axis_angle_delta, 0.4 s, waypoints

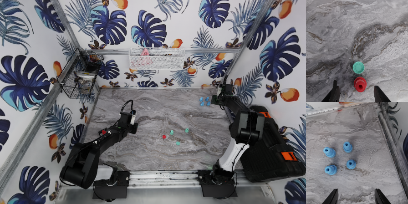R 499 -424 123, 61 -15 -78, -24 -97 0, 47. L 320 200 78, 60 -18 -78, -31 -95 -1, 48. Camera -117 61 884, 63 0 -78, -1 -100 -1

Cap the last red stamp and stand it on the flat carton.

right position: 0.0 0.0 0.0; gripper: 4.8
left position: 0.0 -0.4 0.0; rotation: -0.64 -0.17 -0.75 1.3; gripper: 4.8
